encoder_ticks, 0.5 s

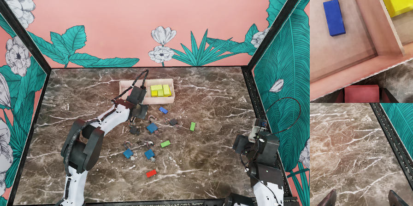R joints -16 46 31 -27 1 0, 257 -384 138, 71 -23 -67, -30 -95 0, 68. L joints -33 127 90 -25 -4 -8, 465 61 15, 44 -15 -89, -34 -94 0, 50. Camera -10 3 920, 49 -2 -87, -3 -100 0
1870,2574,2405,1738,2057,2048,68,1678,3488,3075,1758,2000,1953,50

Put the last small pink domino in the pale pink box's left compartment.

1870,2574,2405,1738,2057,2048,68,1670,3411,3082,1700,1990,1935,30
